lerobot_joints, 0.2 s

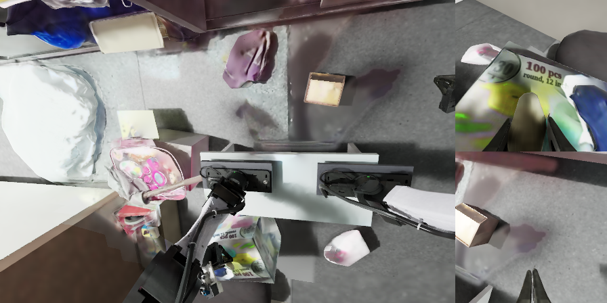R joints -49 121 51 -22 -29 -64, 255 -344 222, 37 33 -87, 30 -93 -23, 0. L joints 144 95 35 -14 -52 -67, -295 226 336, -61 -54 -58, -64 77 -4, 36. Camera 280 -3 958, -27 29 -92, -7 -96 -28
{"right_j1.pos": -49.2, "right_j2.pos": 120.9, "right_j3.pos": 51.5, "right_j4.pos": -21.8, "right_j5.pos": -29.2, "right_j6.pos": -64.1, "right_grip.pos": 0, "left_j1.pos": 143.8, "left_j2.pos": 94.7, "left_j3.pos": 35.2, "left_j4.pos": -14.1, "left_j5.pos": -52.1, "left_j6.pos": -66.5, "left_grip.pos": 39}

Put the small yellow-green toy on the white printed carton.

{"right_j1.pos": -49.2, "right_j2.pos": 120.9, "right_j3.pos": 51.5, "right_j4.pos": -21.8, "right_j5.pos": -29.2, "right_j6.pos": -64.1, "right_grip.pos": 0, "left_j1.pos": 143.7, "left_j2.pos": 99.4, "left_j3.pos": 34.2, "left_j4.pos": -9.6, "left_j5.pos": -52.1, "left_j6.pos": -66.8, "left_grip.pos": 35}
